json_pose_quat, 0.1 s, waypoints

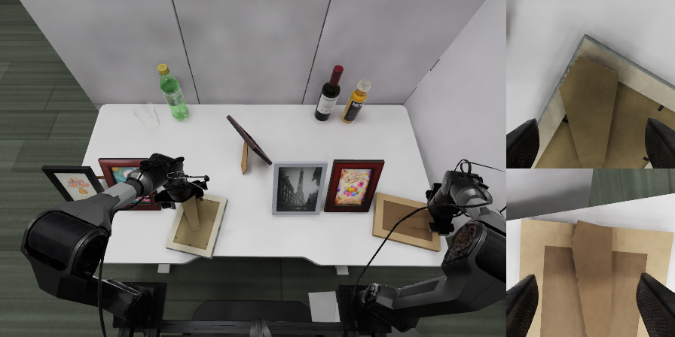R 239 -522 71, -4 -27 -96, -99 14 0, 70. L 271 207 72, -2 -2 -100, 35 -94 1, 75. Camera 3 -5 848, 44 2 -90, 3 -100 -1
{"right": {"position": [0.239, -0.522, 0.071], "rotation": [0.105, 0.648, -0.749, 0.090], "gripper": 0.070}, "left": {"position": [0.271, 0.207, 0.072], "rotation": [0.007, 0.984, 0.176, -0.012], "gripper": 0.075}}

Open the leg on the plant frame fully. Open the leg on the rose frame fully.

{"right": {"position": [0.236, -0.523, 0.064], "rotation": [0.105, 0.646, -0.750, 0.091], "gripper": 0.069}, "left": {"position": [0.268, 0.207, 0.065], "rotation": [0.006, 0.983, 0.181, -0.017], "gripper": 0.076}}
